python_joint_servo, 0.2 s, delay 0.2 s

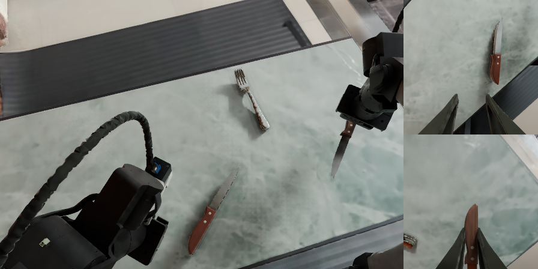R joints -21 98 68 -45 9 25, 327 -461 84, 18 -23 -96, -73 -68 3, 21. L joints -53 87 70 -51 -4 -8, 222 37 151, 29 -27 -92, -70 -72 -1, 48. Camera 91 -22 701, 43 -13 -89, -29 -96 0
right.servo_j([-0.361, 1.703, 1.185, -0.791, 0.154, 0.442])
right.gripper.move(0.021)
left.servo_j([-0.917, 1.521, 1.228, -0.882, -0.065, -0.133])
left.gripper.move(0.048)

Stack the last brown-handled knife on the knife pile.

right.servo_j([-0.210, 1.364, 0.934, -0.829, -0.145, -0.436])
right.gripper.move(0.000)
left.servo_j([-0.743, 1.374, 1.184, -1.015, 0.027, 0.082])
